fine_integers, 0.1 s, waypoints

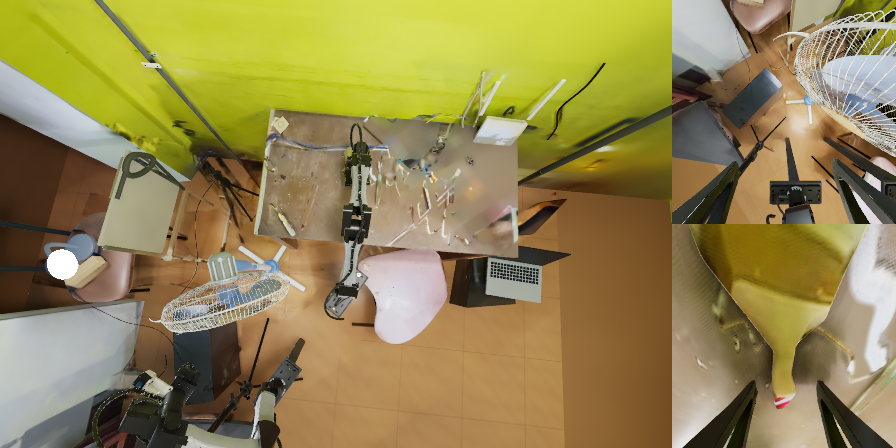R 249 -638 21, 0 1 -100, -75 -66 0, 62. L 269 279 309, 44 1 -90, 3 -100 0, 93. Camera 73 -265 1254, 11 -14 -98, -80 -60 0
24915,-63816,2143,-28583,12936,60,6168,26909,27922,30909,-30563,-413,-7140,9320

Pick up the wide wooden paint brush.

25036,-63939,1331,-28713,12810,-70,6170,26908,27921,30911,-30563,-412,-7140,9320
